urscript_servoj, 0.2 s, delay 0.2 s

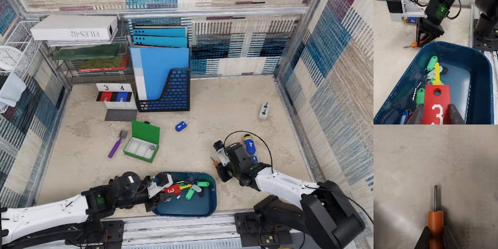R joints 28 63 17 -7 -4 0, 221 -176 18, 48 33 -81, 51 -86 -5, 16. L joints -65 49 15 4 8 6, 101 28 112, 22 -85 -48, -97 -25 0, 29. Camera -148 -19 889, 56 -3 -83, -6 -100 0
servoj([0.4853, 1.0983, 0.2919, -0.1210, -0.0731, -0.0014]) # right
rq_move(210) # right
servoj([-1.1390, 0.8518, 0.2692, 0.0694, 0.1342, 0.1102]) # left
rq_move(175) # left

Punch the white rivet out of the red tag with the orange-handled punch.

servoj([0.4904, 1.1324, 0.2388, 0.0278, -0.0150, -0.0145]) # right
rq_move(255) # right
servoj([-1.1390, 0.8518, 0.2692, 0.0694, 0.1355, 0.1102]) # left
rq_move(255) # left
